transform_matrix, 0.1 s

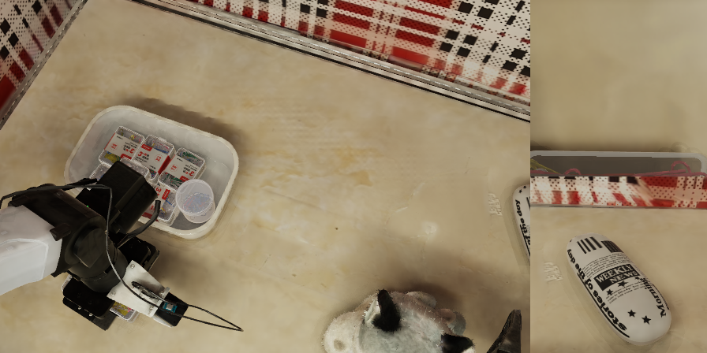R 378 -303 110, 98 -4 -22, -3 -100 5, 90. L 252 236 32, -5 -8 -100, -99 16 3, 68. Camera 169 -13 787, 38 16 -91, 36 -93 -1
right matrix: 0.218 -0.029 0.975 0.378 0.038 -0.999 -0.039 -0.303 0.975 0.045 -0.217 0.110; gripper: 0.090
left matrix: -0.152 -0.987 -0.047 0.252 -0.985 0.155 -0.080 0.236 0.086 0.035 -0.996 0.032; gripper: 0.068

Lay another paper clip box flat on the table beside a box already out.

right matrix: 0.218 -0.029 0.976 0.378 0.038 -0.999 -0.038 -0.303 0.975 0.045 -0.216 0.110
left matrix: -0.153 -0.988 -0.031 0.252 -0.982 0.156 -0.106 0.233 0.109 0.015 -0.994 0.023; gripper: 0.053
